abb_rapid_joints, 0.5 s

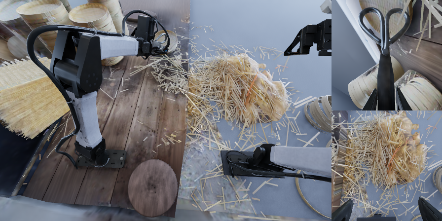R joints -14 76 99 -84 -5 -11, 274 -359 321, 50 -2 -86, -1 -100 1, 92. L joints -22 121 89 0 -28 99, 576 171 158, 87 17 -46, -49 35 -80, 25. Camera -68 20 573, 48 5 -88, 5 -100 -3
T_ROB_R: MoveAbsJ [-13.6,76.3,99.2,-83.6,-5.3,-11.2], vmax, fine, tool0;
T_ROB_R: g_MoveTo 91.8;
T_ROB_L: MoveAbsJ [-21.5,121.1,89.4,0.0,-28.0,99.3], vmax, fine, tool0;
T_ROB_L: g_MoveTo 25.1;

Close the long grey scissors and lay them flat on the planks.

T_ROB_L: MoveAbsJ [-17.0,116.5,81.1,14.9,-19.4,101.9], vmax, fine, tool0;
T_ROB_L: g_MoveTo 0.0;
